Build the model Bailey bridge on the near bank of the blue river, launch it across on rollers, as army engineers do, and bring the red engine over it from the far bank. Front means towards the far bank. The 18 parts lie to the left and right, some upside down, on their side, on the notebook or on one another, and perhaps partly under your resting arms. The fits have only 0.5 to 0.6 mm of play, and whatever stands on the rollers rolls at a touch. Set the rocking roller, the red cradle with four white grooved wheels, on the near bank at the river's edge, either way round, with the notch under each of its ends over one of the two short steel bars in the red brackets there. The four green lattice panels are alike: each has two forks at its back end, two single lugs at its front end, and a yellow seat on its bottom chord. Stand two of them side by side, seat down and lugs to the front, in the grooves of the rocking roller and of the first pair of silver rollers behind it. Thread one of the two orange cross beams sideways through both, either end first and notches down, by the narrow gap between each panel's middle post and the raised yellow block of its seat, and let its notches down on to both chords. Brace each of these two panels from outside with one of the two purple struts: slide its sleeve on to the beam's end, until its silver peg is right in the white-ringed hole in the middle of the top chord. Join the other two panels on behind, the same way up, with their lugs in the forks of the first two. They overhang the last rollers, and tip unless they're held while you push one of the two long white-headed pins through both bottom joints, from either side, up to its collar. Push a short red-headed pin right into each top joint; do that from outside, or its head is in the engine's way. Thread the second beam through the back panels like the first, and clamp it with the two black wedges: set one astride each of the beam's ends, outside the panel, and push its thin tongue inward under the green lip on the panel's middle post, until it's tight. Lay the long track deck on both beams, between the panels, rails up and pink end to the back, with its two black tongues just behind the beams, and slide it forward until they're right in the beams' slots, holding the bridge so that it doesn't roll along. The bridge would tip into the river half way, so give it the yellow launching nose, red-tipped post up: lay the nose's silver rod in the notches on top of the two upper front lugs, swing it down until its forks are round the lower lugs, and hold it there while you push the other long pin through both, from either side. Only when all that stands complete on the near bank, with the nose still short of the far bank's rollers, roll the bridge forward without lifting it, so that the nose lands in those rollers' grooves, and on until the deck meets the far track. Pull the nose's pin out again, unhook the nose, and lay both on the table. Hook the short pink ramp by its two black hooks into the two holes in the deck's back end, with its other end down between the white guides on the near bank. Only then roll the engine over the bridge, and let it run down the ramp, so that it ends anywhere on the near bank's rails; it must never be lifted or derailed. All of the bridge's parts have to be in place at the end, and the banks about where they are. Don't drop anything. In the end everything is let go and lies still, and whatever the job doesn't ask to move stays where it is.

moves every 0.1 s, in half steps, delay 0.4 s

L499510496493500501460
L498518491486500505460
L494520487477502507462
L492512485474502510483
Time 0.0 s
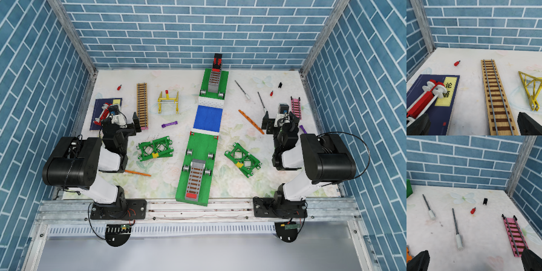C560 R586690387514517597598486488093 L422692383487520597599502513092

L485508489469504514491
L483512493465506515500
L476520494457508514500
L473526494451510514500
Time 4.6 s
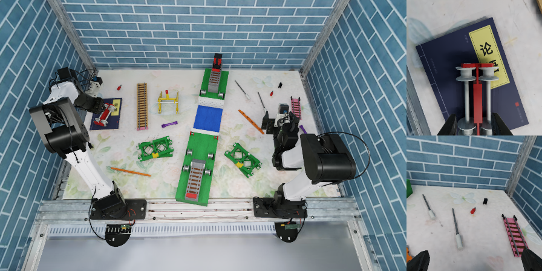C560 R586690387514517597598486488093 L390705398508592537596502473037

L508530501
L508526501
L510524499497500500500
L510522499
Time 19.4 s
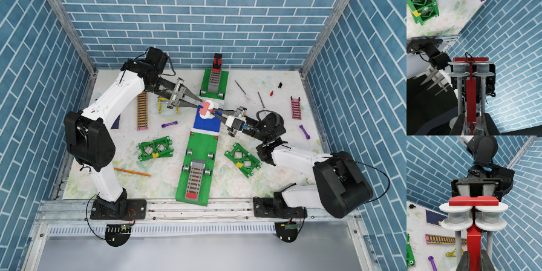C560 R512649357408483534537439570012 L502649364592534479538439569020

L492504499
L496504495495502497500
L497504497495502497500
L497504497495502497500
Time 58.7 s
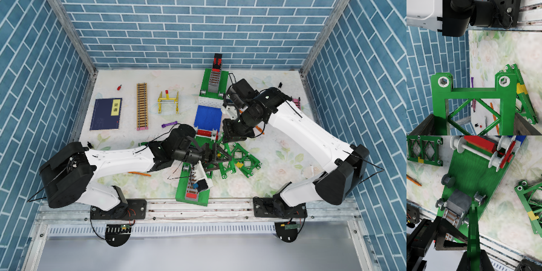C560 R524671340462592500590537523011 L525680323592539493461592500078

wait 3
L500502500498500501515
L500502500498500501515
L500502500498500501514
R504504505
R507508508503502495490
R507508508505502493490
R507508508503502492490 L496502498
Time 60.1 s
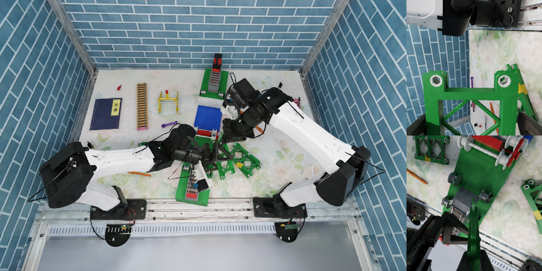C560 R523669339459591499588541523011 L525680323592539493461592499092

R501504502 L454486493500504500500
L442480495500504500500
L448484495
L468494488500506500500
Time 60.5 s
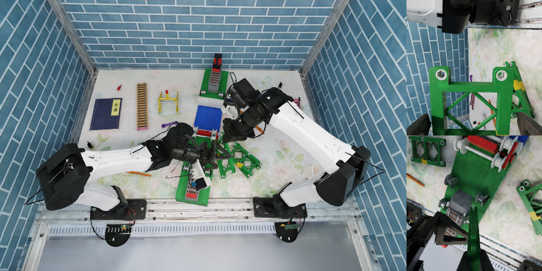C560 R524670340460592500589539523011 L522679324592540494460592498092

L487512482498510504500
L491520484497508505500
L495516486497508503500
L497512487498508501500
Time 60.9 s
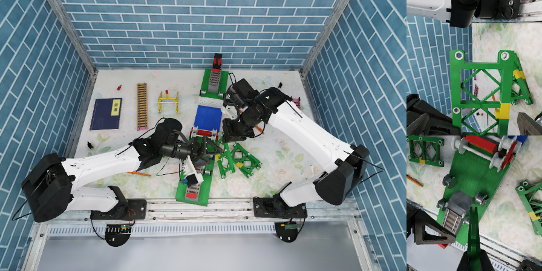C560 R524670340461592500590538523011 L516673326593537497463593499092

L496510490498506501500
L498508494
L497506497
L500504500
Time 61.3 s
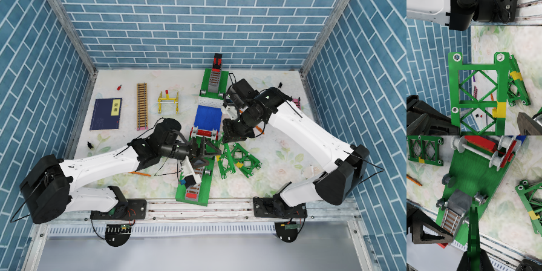C560 R524671340461592499590538523011 L515674325592538495461592499092

hold
hold
hold
hold
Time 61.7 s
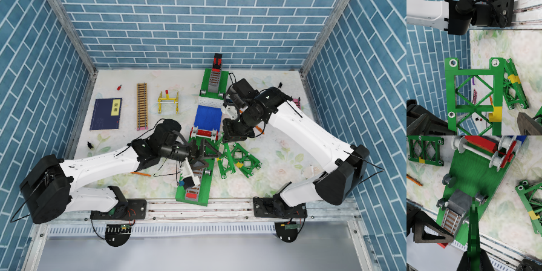C560 R524670340461592499590538523011 L514675323592539492461592500092

hold
R501496502498504494490 L489500502498500501500
R507492505494510487490 L477502501498502501500
R501486526493520480490 L451504508497502503500
R500484543492528473490 L428504512496504501500
R502492533493524474490 L440500504496506501500
R504504539493526471490 L439504503489502502500
R506510543494530468490 L436512503481498503500
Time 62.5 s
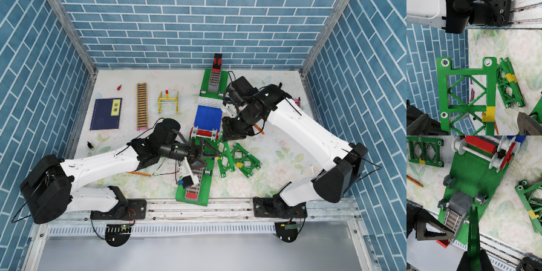C560 R524669342463593499591536521011 L512676325591540493460592498092

R504508541495526473490 L440510504481496503500
R499516551496528471490 L438512509477488507500
R501522555496532469490 L439516506471484512500
R498528558498532467490 L434516510470476518500
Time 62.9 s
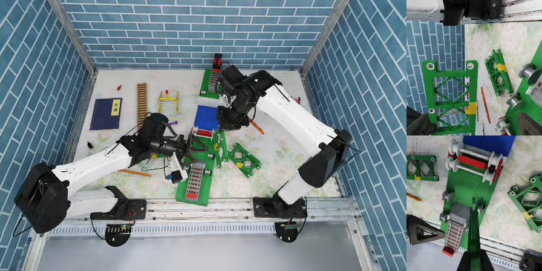C560 R521666349473596500596527510011 L502677329591541494459591494092

R498536552499530469490 L434514515473472521500
R505538533500524473490 L437510516476472524500
R506534522503520479490 L436512521480468528500
R508532512502514485490 L433520524481466533500
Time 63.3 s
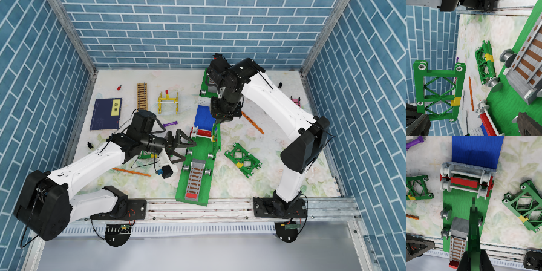C560 R518668359483598502598517496011 L492680334590544499456587479092

R507532508504510489490 L430524524482464534500
R507536505502506490490 L432524525483464536500
R508542501499504490490 L435522525483464536500
R509534498501504492490 L439522524481462536500
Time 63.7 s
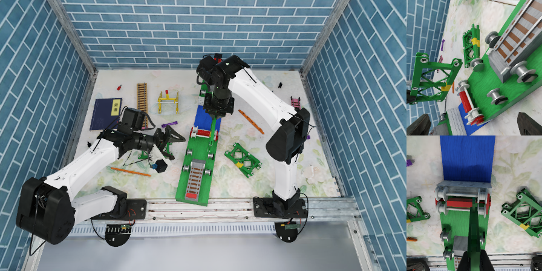C560 R516673366492600502599508486011 L482683338584554507453579460092

R510528496501502492490 L440524523476460534500
R510520496502502493490 L442526522475458532500
R509510498502502493490 L443524520474456531500
R509506498503502495490 L446522520473456529500
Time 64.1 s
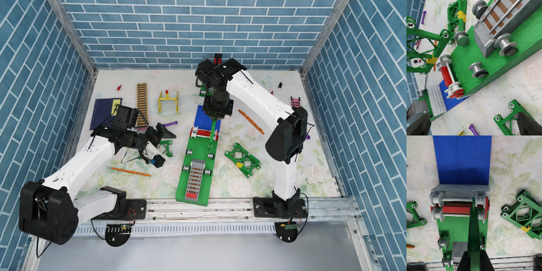C560 R517677366495600502598506484011 L473686342573567516449568446092

R509504498503502495490 L446522520473456529500
R509504498502502493490 L446522520474454528500
R510504496502502493490 L448522519474454528500
R509504495502502493490 L449522518475454530500
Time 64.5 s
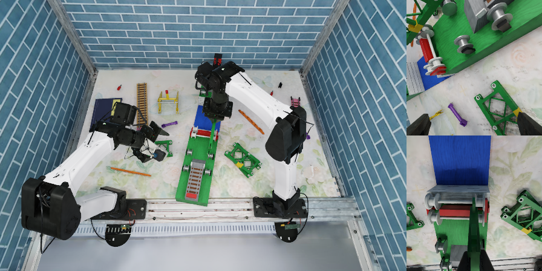C560 R517679366495600501598505483011 L466690345559578519452553430092

R508504493 L451522519475454530500
R505500496 L449524518475454530500
R503496500 L452524515475454530500
R503494500 L454526514475456530500
